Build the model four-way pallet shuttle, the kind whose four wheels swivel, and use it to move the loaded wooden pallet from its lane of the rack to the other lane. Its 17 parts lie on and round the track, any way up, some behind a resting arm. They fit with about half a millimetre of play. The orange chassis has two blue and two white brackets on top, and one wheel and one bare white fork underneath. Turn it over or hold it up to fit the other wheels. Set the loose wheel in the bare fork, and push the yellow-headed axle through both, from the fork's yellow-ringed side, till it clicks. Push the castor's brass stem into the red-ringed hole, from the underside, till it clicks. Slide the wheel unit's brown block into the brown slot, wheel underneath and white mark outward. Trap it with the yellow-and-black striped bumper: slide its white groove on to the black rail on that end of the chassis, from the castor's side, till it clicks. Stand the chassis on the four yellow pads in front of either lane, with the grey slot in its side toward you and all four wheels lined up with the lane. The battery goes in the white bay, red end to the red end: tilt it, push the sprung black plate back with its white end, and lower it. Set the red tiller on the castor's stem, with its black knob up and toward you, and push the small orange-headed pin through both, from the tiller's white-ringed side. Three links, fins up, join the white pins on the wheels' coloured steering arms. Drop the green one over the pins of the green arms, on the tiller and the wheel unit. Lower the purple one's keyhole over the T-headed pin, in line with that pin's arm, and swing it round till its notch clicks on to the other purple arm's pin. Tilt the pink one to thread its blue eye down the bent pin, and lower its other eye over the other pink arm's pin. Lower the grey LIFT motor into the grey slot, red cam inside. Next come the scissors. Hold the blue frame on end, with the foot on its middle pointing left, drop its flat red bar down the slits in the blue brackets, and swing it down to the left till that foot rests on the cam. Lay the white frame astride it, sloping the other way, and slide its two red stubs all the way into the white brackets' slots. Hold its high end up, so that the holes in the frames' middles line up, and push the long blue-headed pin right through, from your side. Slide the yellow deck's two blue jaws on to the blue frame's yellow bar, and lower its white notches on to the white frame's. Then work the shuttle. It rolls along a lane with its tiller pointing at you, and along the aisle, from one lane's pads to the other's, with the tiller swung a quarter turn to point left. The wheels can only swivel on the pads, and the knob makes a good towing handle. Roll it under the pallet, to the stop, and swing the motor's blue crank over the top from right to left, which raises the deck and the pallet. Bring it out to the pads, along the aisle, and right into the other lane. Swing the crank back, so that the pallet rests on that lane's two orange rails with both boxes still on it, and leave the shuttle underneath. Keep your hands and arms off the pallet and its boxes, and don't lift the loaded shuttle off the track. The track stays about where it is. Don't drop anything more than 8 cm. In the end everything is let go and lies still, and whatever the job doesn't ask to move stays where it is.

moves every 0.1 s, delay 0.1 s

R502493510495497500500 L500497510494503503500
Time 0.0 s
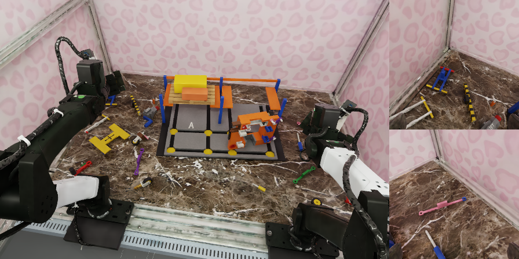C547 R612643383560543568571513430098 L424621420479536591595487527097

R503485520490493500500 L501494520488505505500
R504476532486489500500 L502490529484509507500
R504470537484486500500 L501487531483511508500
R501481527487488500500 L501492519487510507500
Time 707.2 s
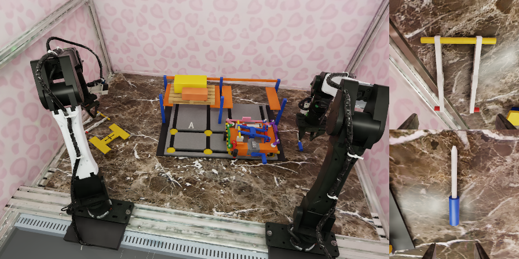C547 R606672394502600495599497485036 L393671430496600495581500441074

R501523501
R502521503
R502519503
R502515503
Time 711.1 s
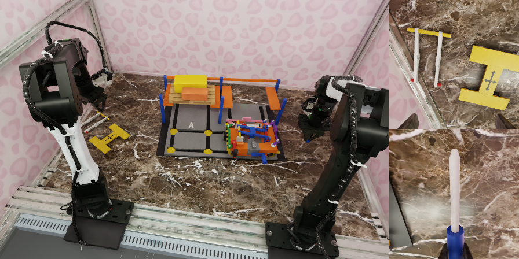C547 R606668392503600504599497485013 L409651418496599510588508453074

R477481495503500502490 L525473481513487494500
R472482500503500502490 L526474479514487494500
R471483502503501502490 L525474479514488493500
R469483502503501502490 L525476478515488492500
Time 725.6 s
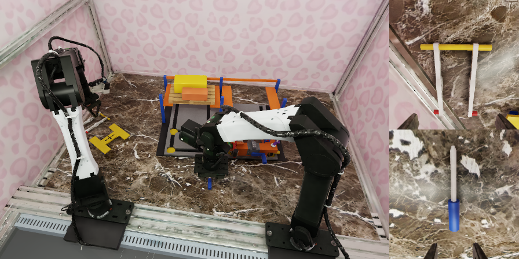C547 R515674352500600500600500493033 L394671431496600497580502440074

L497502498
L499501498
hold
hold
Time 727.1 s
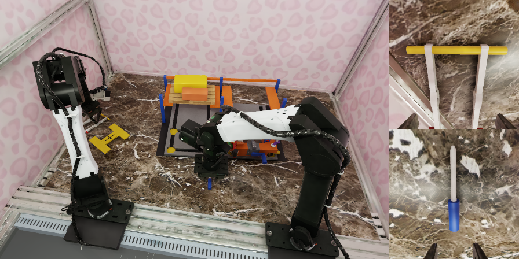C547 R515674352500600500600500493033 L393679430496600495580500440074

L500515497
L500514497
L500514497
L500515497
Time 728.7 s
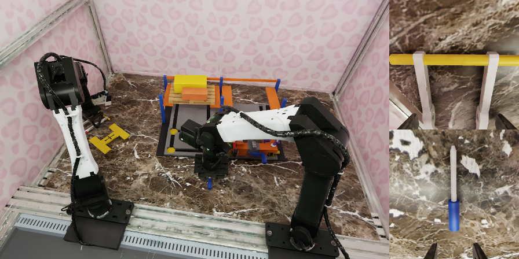C547 R515674352500600500600500493033 L393685429496600495580500440074

L500500500499500500460
L501500500499500500460
L500500501500500500460
L500500501500500500460
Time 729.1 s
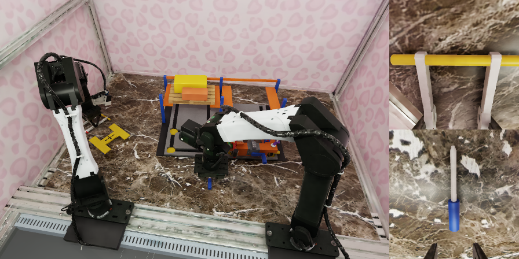C547 R515674352500600500600500493033 L393685429496600495580500440052

L500500501500500500460
hold
hold
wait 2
R499498504499493505500 L501488500
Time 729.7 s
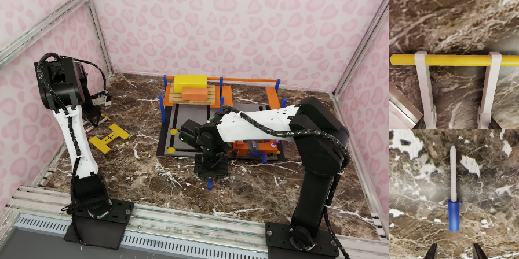C547 R515674352500600500600500493033 L393685429496600495580500440052

R498497508499487509500 L501477500
R497494509499481513500 L510468502501503499490
R496492508499478516500 L520463504503505497490
R495489505501475518500 L529462503504508496490
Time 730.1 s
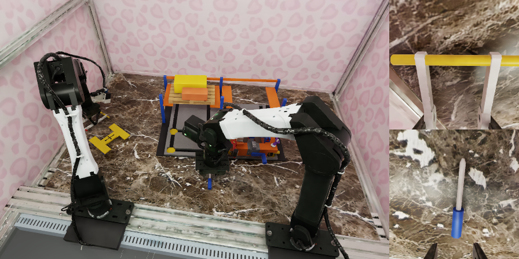C547 R515674356493600499600507502033 L393682430496600494580499440052

R493487504502473519500 L535458504506510495490
R493487505504472519500 L538454506509511494490
R492486506506472519500 L537453506510510493490
R492485506508473519500 L537455504510510493490
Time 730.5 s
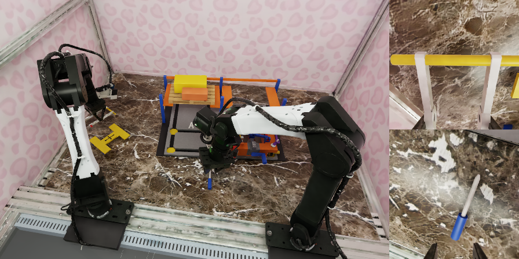C547 R515672359479598498595521524033 L402675430500600495575497433052

R492484505509473519500 L537457502510510493490
R492483506511473519500 L538458501509510492490
R492482506512473519500 L539458499509511492490
R493482507514474519500 L539459496509511492490
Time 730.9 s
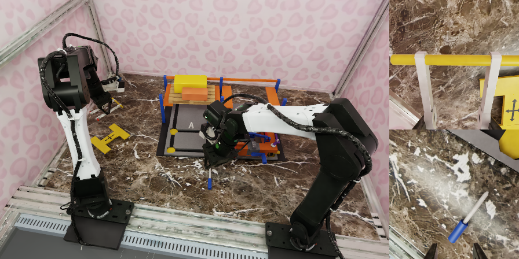C547 R515668363466594499583531546034 L411667431505600501568497427052

R493481507515474519500 L539458496509511492490
R493479507517475518500 L539458494509511491490
R493478506518475518500 L539459492509511491490
R493478506519475518500 L539460490509511491490
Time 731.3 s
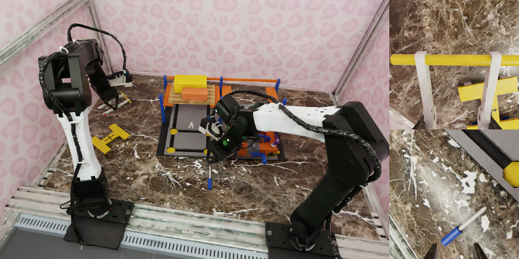C547 R516665366454589502568534565034 L422659430512599504560496420052

R494477506520475517500 L539459489509511491490
R494477506521476517500 L539460487508511491490
R495476505522476516500 L538462485508511490490
R496476504523477516500 L538463484508511490490
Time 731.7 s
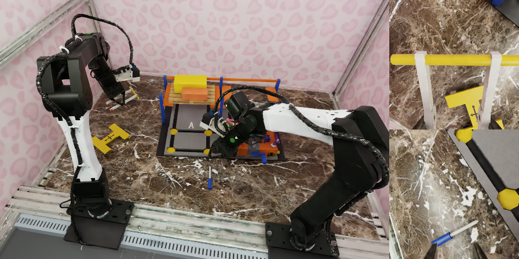C547 R516661370443582506550529582034 L432651428519598508551497414052

R496475505524477515500 L537462483508512490490
R496475504525478515500 L537462480508512490490
R496474504525478514500 L537463478507512490490
R497474502526479514500 L536463477508512490490
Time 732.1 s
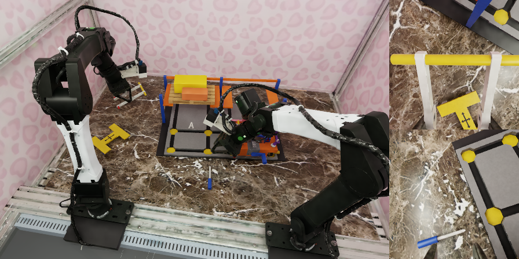C547 R518656373434575511532515594034 L441644424526596510542498409052

R498474502527479513500 L536463475507512489490
R499474501527480513500 L535464474507512489490
R499474500528480512500 L534465472507512489490
R500473500529481512500 L533465471507512489490
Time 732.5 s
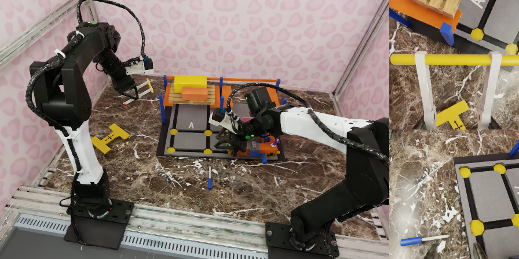C547 R520652376427566516517495599034 L450636419533594511532500405052

R500474499529481511500 L533466470507512489490
R500473498529481510500 L535472471505513488490
R501474498530482510500 L537478472504515487490
R501474496530482509500 L540489477502516487490
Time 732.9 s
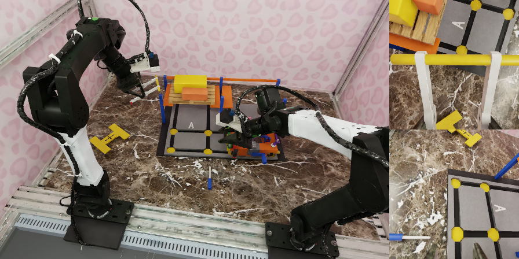C547 R522647378421558520504472596034 L459628413541590511521503402052

R502475495530483508500 L542496481501516486490
R502474495531483508500 L543500484500516486490
R503475494531484507500 L544502487501516485490
R504476493531485507500 L544504488500516485490
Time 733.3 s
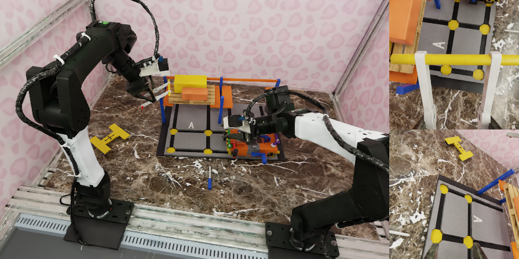C547 R525642379416549524494448585034 L470629407550587503507499400052

R503476492531485506500 L544507488500517485490
R503476491531485506500 L544506486499516484490
R504477491531485505500 L544505484499516484490
R504478490532486504500 L543504482499516484490
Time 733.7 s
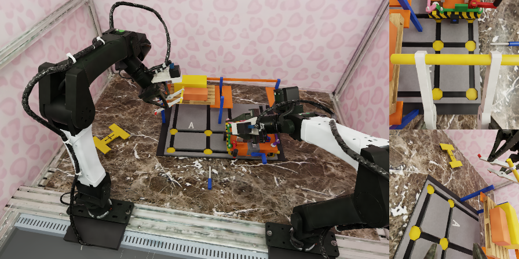C547 R527637380413540528488427568034 L481634404557582492492496400052

R505479489532486504500 L542503480499516484490
R504479488532487503500 L541503478498515484490
R505479488532487503500 L540502477498515483490
R504481487530488502500 L539502475497515483490
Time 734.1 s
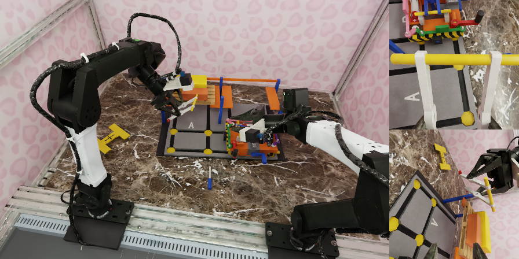C547 R530633380410532530484412544034 L492638398562576480477494403052

R504482487529488502500 L537502473497515483490
R501486487521490502500 L535501472496515483490
R499490488514492503500 L532500472496514484490
R497493489508493503500 L526497478497511486490
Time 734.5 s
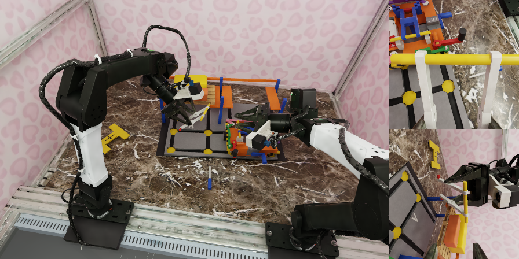C547 R532629379409526531481404522034 L502642391566569468463493407052

R497495490506495503500 L521495479497509487490
R497495491505495503500 L518494481497508488490
R498496491504496503500 L516494481497507488490
R498496492503497502500 L515495482496507489490
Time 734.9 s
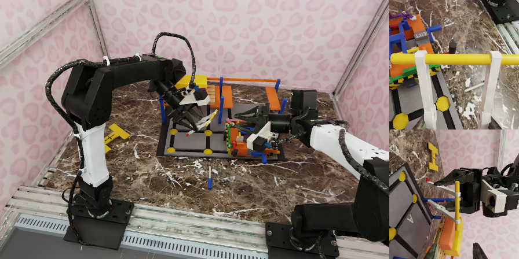C547 R532628378407524530481403518034 L507644387567564462455494411052

R499497495502498501500 L512494485497505491490
R499498498 L511493486497505491490
L510493486497505491490
L510494485496505491490
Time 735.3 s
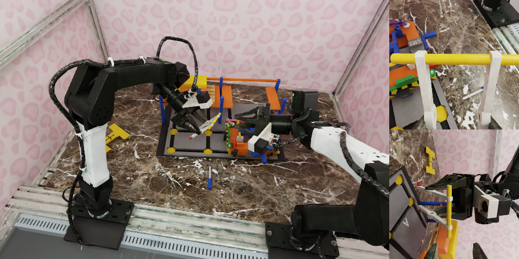C547 R532627376406521528482403515034 L510645384567561458451494413052

L510495485496505492490
L508493486497504492490
L506492488497503492490
L505491490497502493490
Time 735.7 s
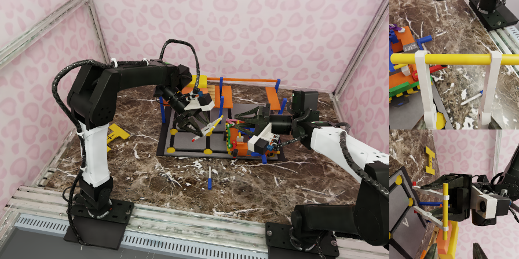C547 R532627376406521528482403515034 L512646382567559455449494414052

L504490491498502493490
L504490492498502493490
L504490492498502494490
L503490493498502494490
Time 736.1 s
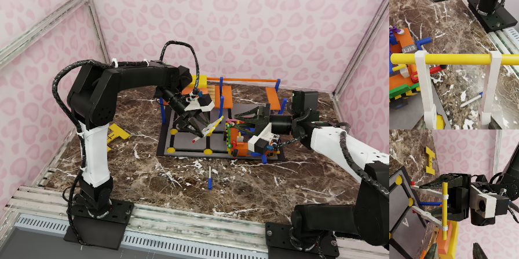C547 R532627376406521528482403515034 L512646382568558455448494415052

L503491494499501496490
L501493496500501497490
L500495498
L500495500
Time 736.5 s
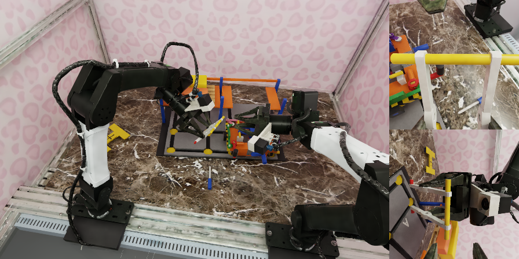C547 R532627376406521528482403515034 L513645380569554452447494416052

L499496500
L499497500
hold
hold
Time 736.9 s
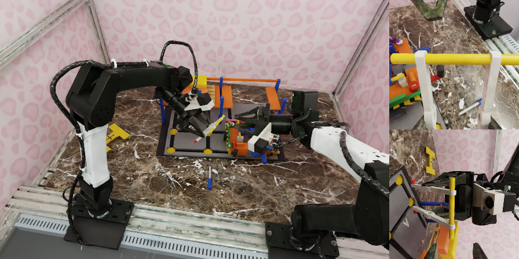C547 R532627376406521528482403515034 L513643380570554453447495416052

hold
hold
R494502500
R488503501
R485504502499500501500
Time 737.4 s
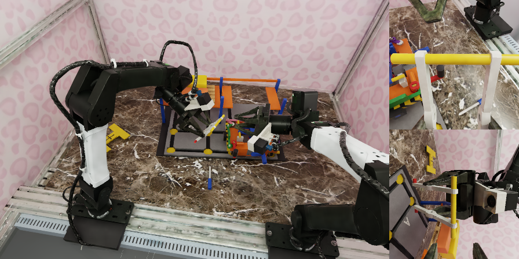C547 R531627377407522528482403515034 L513643380570554453447496416052

R484505503
R485503505
R485502506
R485500507
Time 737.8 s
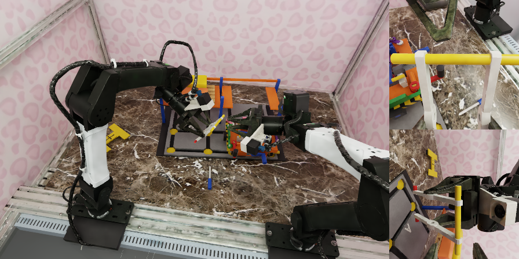C547 R526630377406523527481403517034 L513643380570554453447496416052

R487500506
R490499505
R491499504
R491499504
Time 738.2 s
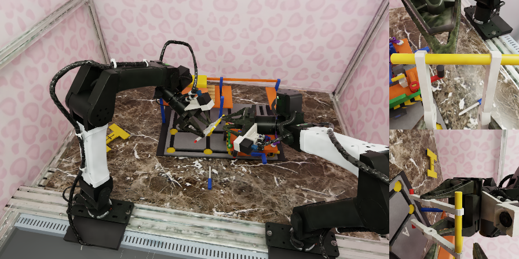C547 R522630378407523527481403517034 L513643380570554453447496416052

R491500504
R491499503
R492498503
R494497502
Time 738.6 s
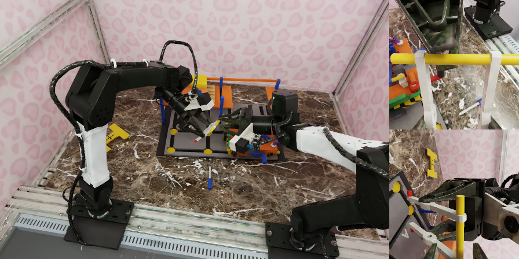C547 R520631379407523527481403518034 L513643380570554453447496416052

R496497502
R498496501
R498496500
R497496500
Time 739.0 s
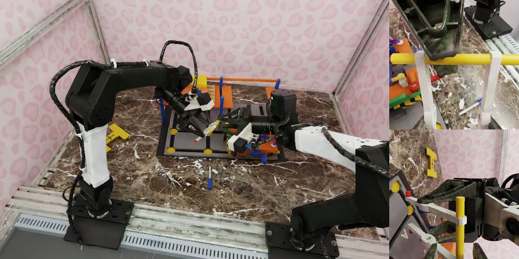C547 R519631380407523528481403518034 L513643380570554453447496416052

R497496500
R498497500
hold
hold
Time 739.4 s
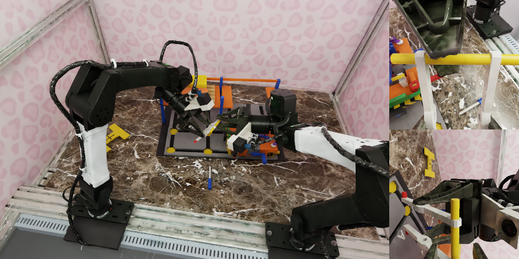C547 R519630380407522528482403516034 L513643380570554453447496416052

hold
R500501500500500500466
R500501499500500500466
R500501499500500500486
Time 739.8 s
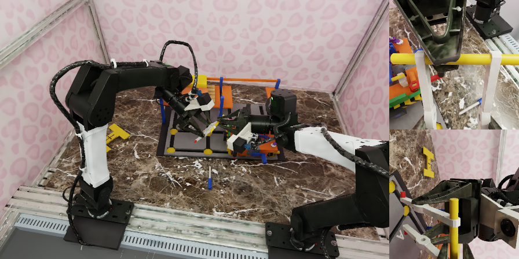C547 R519630380407521528483403516011 L513643380570554453447495415052

R500500500500500500494
R500500500500500500494
R500500500500500500494
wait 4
L500500501501500500514
L500500501501500500514
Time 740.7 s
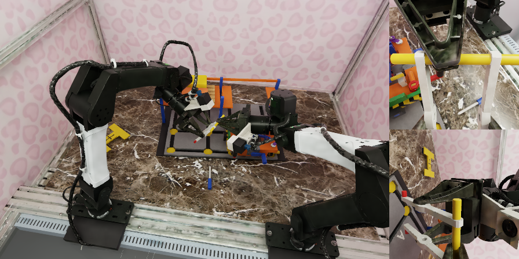C547 R519631380407521528482403516007 L513643380570554453447495415052

L501500501501500500513
hold
hold
hold
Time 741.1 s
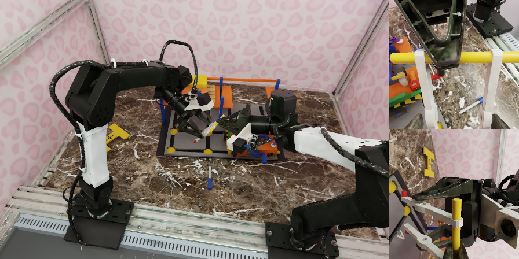C547 R519631380407521528483403516007 L513643380570554453447496416065

L494495504
L488491508498499500500
L486489509
L479487512497499501500
L474486512496500501500
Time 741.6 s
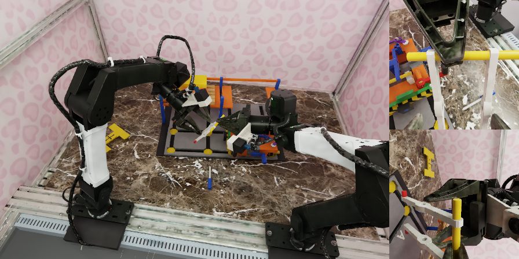C547 R519631380407521528483403516007 L511640383571555455447499415065

L480491507496501502500
L487497500495501502500
L494502494495501502500
L497504495495501502500
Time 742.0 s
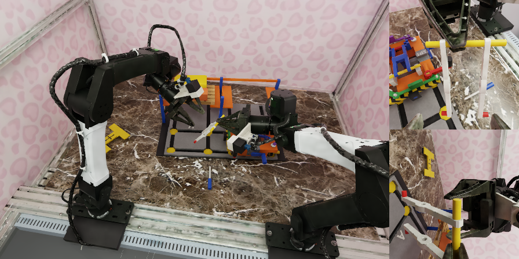C547 R519631380407521528483403516007 L505636387571555456448499415065

L498504496496501501500
L498504497496501501500
L499503498496500501500
hold
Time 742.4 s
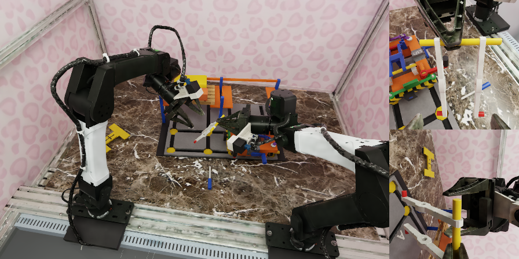C547 R519631380407521528483403516007 L505637386570555454447497415065

hold
hold
hold
hold
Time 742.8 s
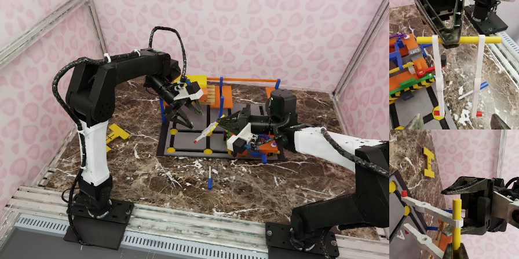C547 R519631380407521528483403516007 L504638386570554453447495415065

hold
hold
hold
hold
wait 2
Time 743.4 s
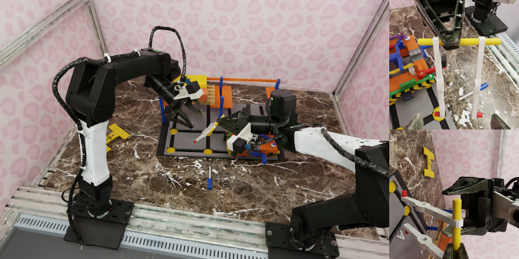C547 R519631380407521528483403516007 L505637386570554453447495415065

R505501507493504500495 L500498488499499507470
R510502514485508501495 L500497476498498514470
R514503520479511501495 L497495467498495521484
R516502524475513501495 L492493462500493525500
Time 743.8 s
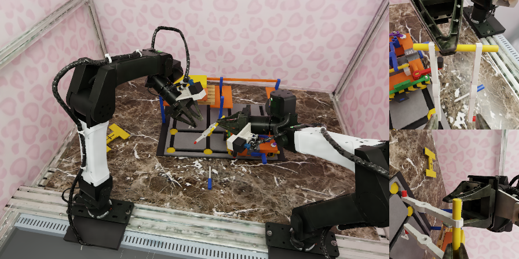C547 R519632381407523529483404523007 L506637382567556451448489415036

R516500524474514502495 L487494465501489526500
R516501521473514502495 L484498470502486527500
R517503519472515503495 L481502473503482527500
R518503519472515503495 L480503476504480527500
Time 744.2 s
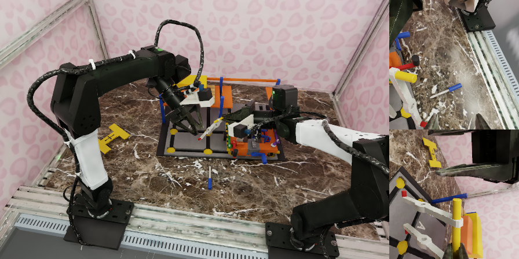C547 R524633387411529535489412545007 L505633369556569454456477413036

R519503518473515503495 L478501480505478525500
R519503518473515503495 L479500484507476522500
R520503516473516503495 L477501487508473520500
R520503515473516504495 L477501489509472518500
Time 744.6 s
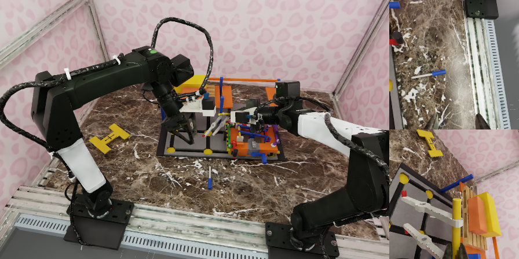C547 R529634392416536539499425566007 L501631360547581463477471407036

R521503513473516504495 L478499494510470514500
R521503513473516505495 L479498498510469512500
R521503511473516505495 L480499502510468509500
R521502510473517505495 L482499505510468507500
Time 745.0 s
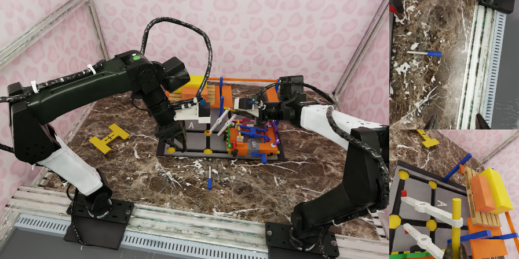C547 R535636396420543542512443581007 L495629353541588477502474403036

R521502509473517505495 L486502509510467506500
R521502508474517505495 L491503512510466505500
R521503507474517505495 L498509516509466505500
R522503505474518505495 L504513519509466506500
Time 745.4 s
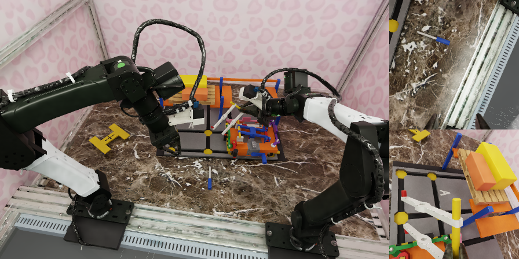C547 R541637399425550544528464589007 L490629350538592491528479406036

R522502504474518506495 L510518522509466506500
R522501503474518506495 L516523523510467507500
R522501502475518506495 L519528523511467507500
R522502501475518506495 L522529523512467507500
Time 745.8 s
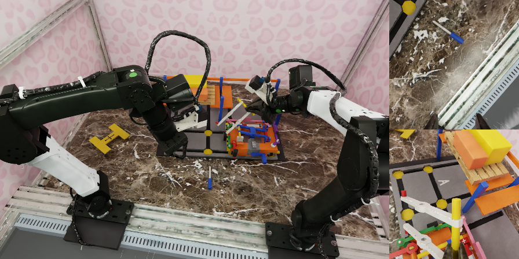C547 R547638401431557544544485588007 L493635351529596502553486417036

R522502500475519506495 L522529521514468505500
R522501499475519506495 L522529520516468504500
R522501498475519506495 L522528518518468501500
R522501497476519506495 L521529517519468500500
